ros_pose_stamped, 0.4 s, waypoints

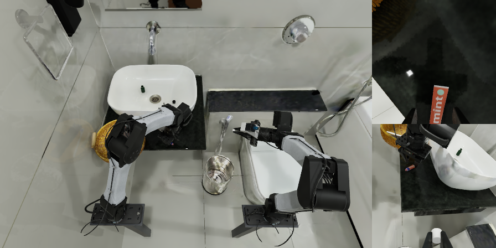R 313 -185 160, 36 87 -34, 90 -22 38, 10. L 347 127 28, 13 23 -96, 85 -53 -2, 39. Camera -151 20 905, 56 1 -83, 1 -100 -1
right_pose: {position: {x: 0.3127, y: -0.1850, z: 0.1599}, orientation: {x: -0.568, y: -0.588, z: -0.534, w: 0.214}}
right_gripper: {position: 0.0096}
left_pose: {position: {x: 0.3467, y: 0.1271, z: 0.0281}, orientation: {x: -0.868, y: -0.478, z: -0.113, w: 0.072}}
left_gripper: {position: 0.0386}

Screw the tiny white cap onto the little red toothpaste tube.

right_pose: {position: {x: 0.3129, y: -0.1850, z: 0.1600}, orientation: {x: -0.568, y: -0.588, z: -0.535, w: 0.214}}
right_gripper: {position: 0.0021}
left_pose: {position: {x: 0.3440, y: 0.1168, z: 0.0198}, orientation: {x: -0.879, y: -0.478, z: 0.004, w: -0.002}}
left_gripper: {position: 0.0393}
